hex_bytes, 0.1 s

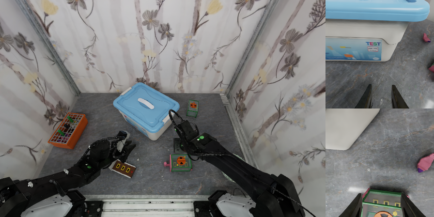R 95 685 319, -15 90 42, 99 14 7, 56. L -156 693 328, 61 43 67, 76 -5 -65, 29. Camera 803, 0 77 63, 100 -1 0

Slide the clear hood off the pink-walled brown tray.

7C37EA7D37E97D97F46737E68598387B27F381DB35
